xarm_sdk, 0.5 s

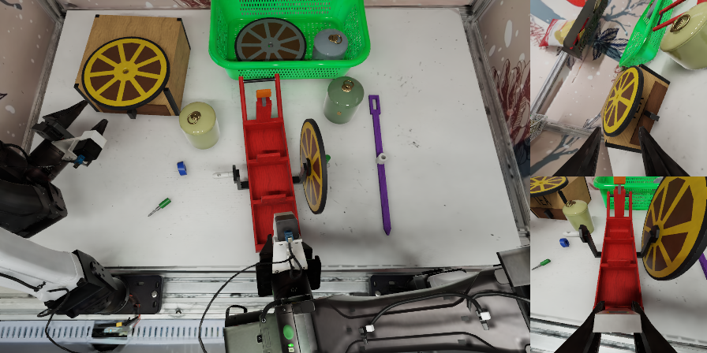R 90 -27 108, 78 11 -62, 12 -99 -3, 32. L 339 349 128, 87 -48 -10, -31 -39 -87, 46. Camera -1 0 700, 34 0 -94, 0 -100 0
right.set_servo_cartesian([89.9, -27.5, 107.8, -177.1, -51.9, 4.4])
right.set_gripper_position(313)
left.set_servo_cartesian([338.7, 349.2, 128.4, -96.5, -29.4, -115.9])
left.set_gripper_position(451)

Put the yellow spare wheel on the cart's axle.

right.set_servo_cartesian([89.9, -27.3, 107.9, -177.1, -51.9, 4.4])
right.set_gripper_position(0)
left.set_servo_cartesian([342.1, 352.9, 137.6, -95.3, -26.7, -116.5])
left.set_gripper_position(440)
